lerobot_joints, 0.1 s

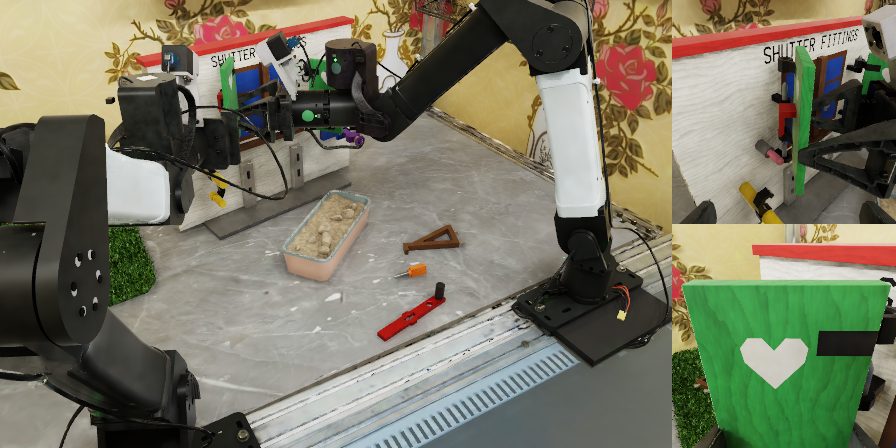R joints 32 110 62 46 -27 1, 410 57 224, 50 87 -4, 87 -50 -2, 61. L joints -26 64 29 28 6 1, 334 130 247, 85 -52 -11, -52 -85 0, 76. Camera -355 291 545, 73 -39 -56, -47 -88 0
{"right_j1.pos": 32.0, "right_j2.pos": 110.1, "right_j3.pos": 61.7, "right_j4.pos": 46.2, "right_j5.pos": -26.7, "right_j6.pos": 0.5, "right_grip.pos": 67, "left_j1.pos": -26.4, "left_j2.pos": 63.6, "left_j3.pos": 28.8, "left_j4.pos": 28.2, "left_j5.pos": 6.3, "left_j6.pos": 0.7, "left_grip.pos": 82}

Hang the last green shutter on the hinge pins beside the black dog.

{"right_j1.pos": 31.6, "right_j2.pos": 111.1, "right_j3.pos": 61.0, "right_j4.pos": 48.4, "right_j5.pos": -27.0, "right_j6.pos": -1.7, "right_grip.pos": 23, "left_j1.pos": -26.4, "left_j2.pos": 63.6, "left_j3.pos": 28.8, "left_j4.pos": 28.2, "left_j5.pos": 6.3, "left_j6.pos": 0.7, "left_grip.pos": 82}
